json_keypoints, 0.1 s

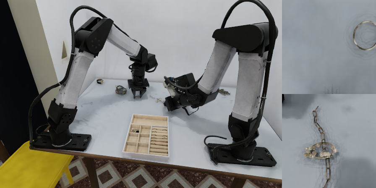R 287 -76 14, 65 49 -58, 60 -80 -1, 3. L 347 75 14, 17 8 -98, 32 -95 -2, 28. Camera -425 -21 467, 87 9 -49, 10 -100 0
{"right": {"points": [209.0, -134.5, 83.4, 280.5, -66.5, 14.0, 294.2, -85.0, 13.8]}, "left": {"points": [326.3, 65.7, 132.4, 354.4, 52.2, 14.0, 339.1, 97.6, 14.9]}}

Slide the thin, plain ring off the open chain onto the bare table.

{"right": {"points": [207.7, -133.5, 82.9, 279.2, -66.3, 13.1, 291.2, -82.3, 12.9]}, "left": {"points": [326.3, 63.9, 135.2, 354.6, 52.3, 17.2, 341.1, 93.2, 17.8]}}
